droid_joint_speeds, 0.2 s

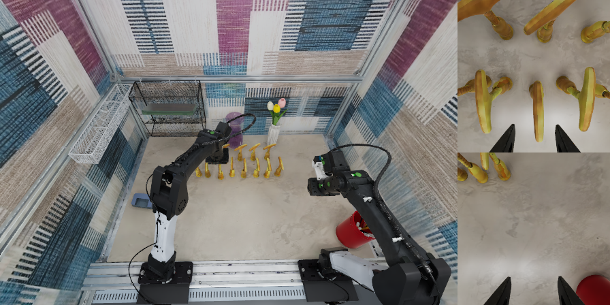R joints 5 65 60 -60 2 5, 261 -284 185, 40 0 -91, 1 -100 0, 44. L joints -27 120 111 -64 -7 -26, 432 108 143, 29 -2 -96, -1 -100 2, 38. Camera -113 60 883, 63 0 -78, -1 -100 -1

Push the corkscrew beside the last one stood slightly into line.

[0.00, 0.00, 0.00, 0.00, 0.00, 0.00, 0.52, 0.00, 0.00, 0.00, -0.01, -0.01, -0.01, 0.59]
